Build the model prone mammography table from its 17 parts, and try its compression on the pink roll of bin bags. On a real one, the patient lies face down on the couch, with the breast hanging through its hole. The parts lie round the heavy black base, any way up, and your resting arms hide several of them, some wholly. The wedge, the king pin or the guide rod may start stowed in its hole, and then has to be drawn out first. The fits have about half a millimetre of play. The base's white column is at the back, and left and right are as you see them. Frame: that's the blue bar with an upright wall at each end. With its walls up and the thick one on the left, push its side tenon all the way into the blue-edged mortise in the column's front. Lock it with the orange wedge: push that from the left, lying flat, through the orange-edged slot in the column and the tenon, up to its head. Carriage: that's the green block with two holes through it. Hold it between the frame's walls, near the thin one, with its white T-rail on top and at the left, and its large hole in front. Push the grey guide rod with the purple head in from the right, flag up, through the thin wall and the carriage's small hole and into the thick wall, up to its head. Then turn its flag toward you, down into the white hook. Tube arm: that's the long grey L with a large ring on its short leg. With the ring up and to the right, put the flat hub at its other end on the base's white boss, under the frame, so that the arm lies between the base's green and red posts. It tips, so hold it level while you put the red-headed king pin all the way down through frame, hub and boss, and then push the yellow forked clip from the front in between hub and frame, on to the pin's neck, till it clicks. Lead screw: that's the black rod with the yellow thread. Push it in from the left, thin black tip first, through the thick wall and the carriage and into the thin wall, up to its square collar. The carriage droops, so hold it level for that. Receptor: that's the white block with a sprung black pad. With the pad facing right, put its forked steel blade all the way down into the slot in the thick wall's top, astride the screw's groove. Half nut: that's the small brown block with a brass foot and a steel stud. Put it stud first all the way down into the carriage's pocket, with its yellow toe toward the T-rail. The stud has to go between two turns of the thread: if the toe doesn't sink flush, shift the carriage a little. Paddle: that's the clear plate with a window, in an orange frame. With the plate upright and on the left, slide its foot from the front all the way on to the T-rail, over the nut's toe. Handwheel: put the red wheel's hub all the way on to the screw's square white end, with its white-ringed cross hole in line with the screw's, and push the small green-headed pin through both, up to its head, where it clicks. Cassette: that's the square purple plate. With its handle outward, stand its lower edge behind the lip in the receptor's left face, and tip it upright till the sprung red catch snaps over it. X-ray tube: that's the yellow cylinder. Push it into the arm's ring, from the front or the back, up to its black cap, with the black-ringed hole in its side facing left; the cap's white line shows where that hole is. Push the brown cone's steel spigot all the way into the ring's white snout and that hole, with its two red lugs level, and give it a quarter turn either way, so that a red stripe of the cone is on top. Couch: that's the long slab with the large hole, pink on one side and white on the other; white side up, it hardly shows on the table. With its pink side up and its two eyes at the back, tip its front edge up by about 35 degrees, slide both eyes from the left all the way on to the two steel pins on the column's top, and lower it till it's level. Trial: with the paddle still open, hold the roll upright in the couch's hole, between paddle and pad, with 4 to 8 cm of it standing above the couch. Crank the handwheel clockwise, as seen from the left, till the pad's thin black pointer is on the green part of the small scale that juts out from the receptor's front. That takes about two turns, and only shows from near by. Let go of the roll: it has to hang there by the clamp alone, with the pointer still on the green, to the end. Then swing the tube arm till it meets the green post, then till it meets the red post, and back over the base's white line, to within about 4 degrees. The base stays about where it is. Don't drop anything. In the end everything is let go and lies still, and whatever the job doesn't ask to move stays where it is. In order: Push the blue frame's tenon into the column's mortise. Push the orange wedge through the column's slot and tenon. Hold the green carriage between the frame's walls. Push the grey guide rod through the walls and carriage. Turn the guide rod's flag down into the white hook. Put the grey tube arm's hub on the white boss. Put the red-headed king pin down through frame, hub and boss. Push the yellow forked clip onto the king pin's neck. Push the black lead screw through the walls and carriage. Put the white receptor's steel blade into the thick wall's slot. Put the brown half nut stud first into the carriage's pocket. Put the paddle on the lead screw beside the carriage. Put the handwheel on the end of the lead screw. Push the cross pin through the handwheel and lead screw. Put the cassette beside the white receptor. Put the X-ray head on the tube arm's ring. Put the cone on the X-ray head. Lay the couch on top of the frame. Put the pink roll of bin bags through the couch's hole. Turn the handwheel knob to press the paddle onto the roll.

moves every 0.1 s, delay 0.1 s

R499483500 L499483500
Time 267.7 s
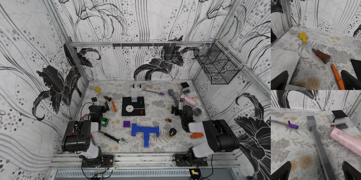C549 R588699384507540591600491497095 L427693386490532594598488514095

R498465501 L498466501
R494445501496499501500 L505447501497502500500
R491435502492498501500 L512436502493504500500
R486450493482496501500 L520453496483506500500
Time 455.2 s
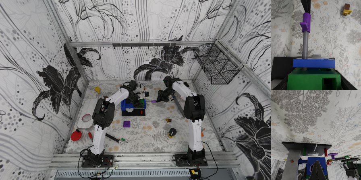C549 R544698391450586491516499401000 L513697385560580502503500400066

R464498500499498508500
R461498500500497508500
R459498500500497508500
R457498499500497510500
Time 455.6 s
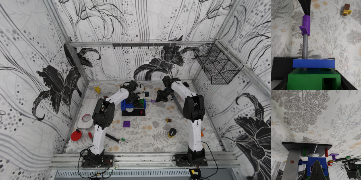C549 R543698391452587491514498401000 L514697385560580502503500400066

R455497499500496510500
R455496499500496512500
R459496499499496512500
R460496499499496513500
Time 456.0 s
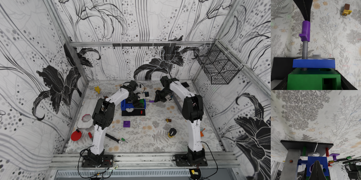C549 R540698391452588492515499401000 L514697385560580502503500400066

R457495498500495514500
R455494498500494515500
R454494498500494515500
R454494498500494515500
R455493498500494515500
R455494498500494515500
R455494498500494515500
R455494498500494515500
R455494498500494515500
R455494498500494515500
R455494498500494515500
R455494498500494515500
R455494498500494515500
R455494498500494515500
R455493498500494515500
R455494498500494515500
R500500500500500500500
hold
R498500499
R497500501
R504495502
R512490504
R519491505500499505500
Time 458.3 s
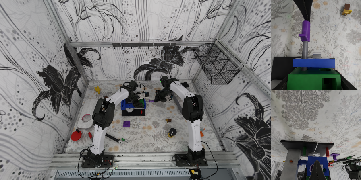C549 R540698390452588492515499401000 L513697385560580502503500400066

R521493506500498508500
R520497506500499507500
R508500503500499505500 L498500500
R497502500499498504500 L498500500
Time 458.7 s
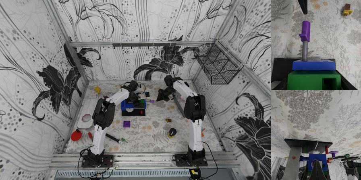C549 R545696392448585492516500401000 L514697385559580503503502400066

R491504498499498503500 L498500500
R490506499499498502500
R490507499
R490508500499499502500
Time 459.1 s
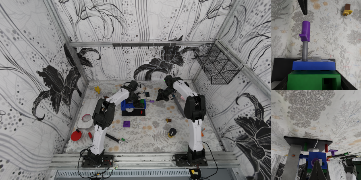C549 R543695392445583492517502402000 L514697385559580503503502400066

R491509501
R495509501
R497508502
R499508502
